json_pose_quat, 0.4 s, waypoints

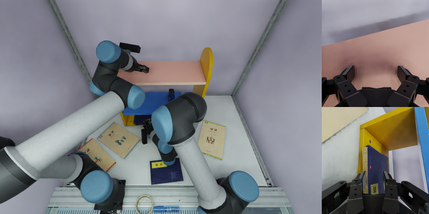R 412 147 60, 77 48 -43, 49 -1 87, 33. L 519 153 432, 65 -23 -73, -34 -94 0, 78. Camera -133 32 898, 64 1 -77, 0 -100 -1
{"right": {"position": [0.412, 0.147, 0.060], "rotation": [0.193, 0.505, 0.678, 0.498], "gripper": 0.033}, "left": {"position": [0.519, 0.153, 0.432], "rotation": [0.064, 0.915, -0.158, 0.365], "gripper": 0.078}}

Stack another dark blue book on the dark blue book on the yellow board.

{"right": {"position": [0.435, 0.146, 0.059], "rotation": [0.193, 0.506, 0.680, 0.495]}, "left": {"position": [0.517, 0.152, 0.422], "rotation": [0.061, 0.919, -0.161, 0.355]}}
